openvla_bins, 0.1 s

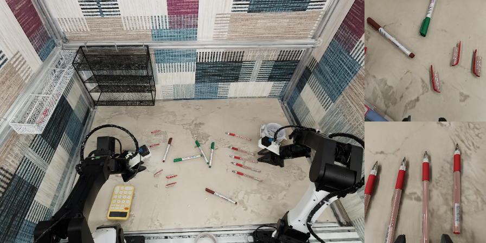R 359 160 915, -71 28 65, 26 -75 60, 31. L -167 182 825, 55 18 81, 46 75 -47, 24. Camera 880, -1 -63 -78

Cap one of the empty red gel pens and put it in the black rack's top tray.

128 128 128 128 128 128 86 131 132 132 125 131 129 64
